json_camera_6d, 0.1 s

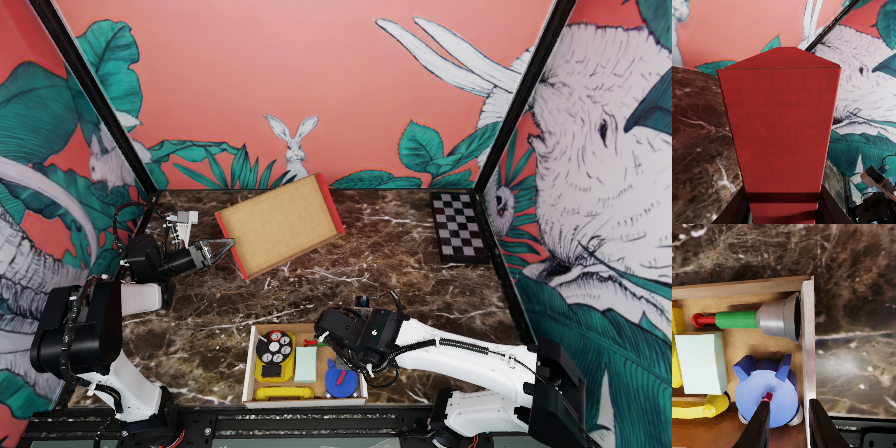R 45 290 755, -7 40 91, 100 6 5, 26. L -266 45 849, 87 -37 33, 36 2 -93, 43. Camera 870, 0 -64 -77
{"right": {"position": [0.045, 0.290, 0.755], "rotation": [0.037, -0.914, 0.405, 0.997, 0.062, 0.050], "gripper": 0.026}, "left": {"position": [-0.266, 0.045, 0.849], "rotation": [-0.337, -0.930, -0.149, 0.364, 0.018, -0.931], "gripper": 0.043}}

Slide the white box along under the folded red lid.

{"right": {"position": [0.060, 0.298, 0.755], "rotation": [-0.015, -0.908, 0.418, 1.000, -0.010, 0.015], "gripper": 0.026}, "left": {"position": [-0.266, 0.045, 0.849], "rotation": [-0.337, -0.930, -0.149, 0.365, 0.017, -0.931], "gripper": 0.000}}
